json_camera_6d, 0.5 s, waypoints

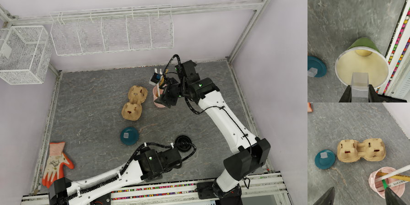R 24 -36 733, -67 10 74, 31 -86 40, 69. L -9 269 702, -1 35 94, 22 92 -33, 22. Camera 895, -2 -43 -90
{"right": {"position": [0.024, -0.036, 0.733], "rotation": [-0.675, -0.497, -0.545, 0.314, -0.862, 0.398], "gripper": 0.069}, "left": {"position": [-0.009, 0.269, 0.702], "rotation": [0.976, -0.201, 0.085, 0.218, 0.917, -0.335], "gripper": 0.022}}

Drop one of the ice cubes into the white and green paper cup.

{"right": {"position": [0.024, -0.037, 0.733], "rotation": [-0.675, -0.497, -0.545, 0.312, -0.862, 0.399], "gripper": 0.071}, "left": {"position": [-0.004, 0.272, 0.706], "rotation": [0.970, -0.229, 0.088, 0.245, 0.917, -0.315], "gripper": 0.017}}
